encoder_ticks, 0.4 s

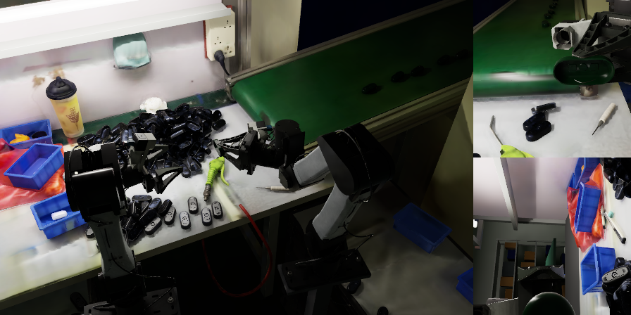R joints 12 75 18 53 -45 83, 298 -47 185, 55 84 -5, 3 -8 -100, 27. L joints 4 89 23 66 77 6, 291 84 178, 29 -96 0, -95 -29 -9, 83. Camera -576 127 935, 73 -18 -66, -24 -97 0
2183,2898,2254,2649,1534,2998,27,2092,3065,2305,2802,2923,2111,83

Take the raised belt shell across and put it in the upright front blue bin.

2245,2995,2245,2806,1511,3070,22,2068,3074,2293,2845,2909,2049,84
